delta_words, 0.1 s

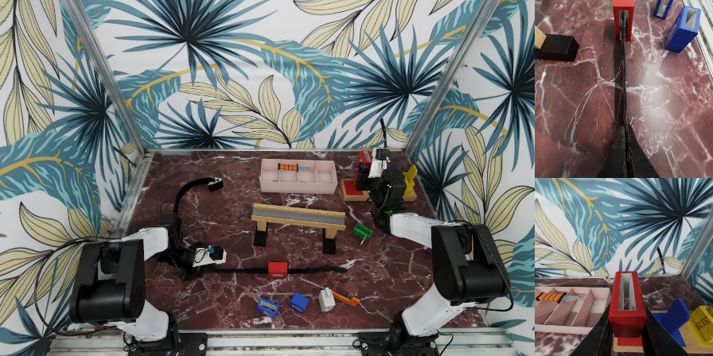R 332 674 607, -2 19 98, 100 2 2, 30. L -156 837 319, 66 75 -1, -2 0 -100, 3. Camera 865, 1 77 63, 100 -1 0

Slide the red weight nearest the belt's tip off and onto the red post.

R right 3 away 12 tipaway 1 cw 1 tipright 1 close 30 L close 3
